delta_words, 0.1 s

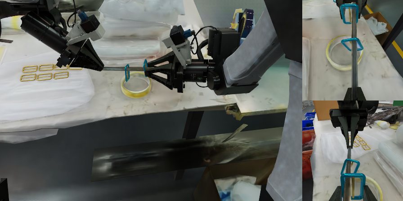R 9 393 448, -97 15 18, 19 2 98, 28. L -126 402 465, 79 59 -15, -18 -1 -98, 7. Camera 484, 2 75 66, 100 -3 0

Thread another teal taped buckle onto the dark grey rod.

R left 3 down 1 away 1 tipaway 1 ccw 1 close 28 L left 3 down 1 tipaway 0 close 7
